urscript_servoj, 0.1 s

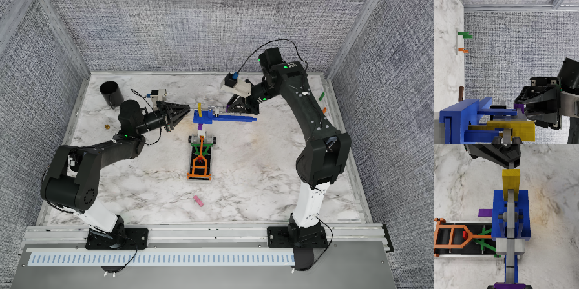R joints 15 111 112 -72 -47 -63, 371 -76 247, 3 76 -65, 100 -5 -1, 19. L joints -14 95 45 49 50 -88, 381 72 224, 43 -90 -1, -1 -2 100, 8. Camera -144 -15 923, 48 -2 -87, -1 -100 2
servoj([0.2675, 1.9305, 1.9496, -1.2574, -0.8143, -1.1059]) # right
rq_move(202) # right
servoj([-0.2497, 1.6605, 0.7807, 0.8517, 0.8705, -1.5389]) # left
rq_move(233) # left

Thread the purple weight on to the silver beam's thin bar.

servoj([0.2882, 1.9448, 1.9624, -1.2265, -0.8046, -1.0803]) # right
rq_move(255) # right
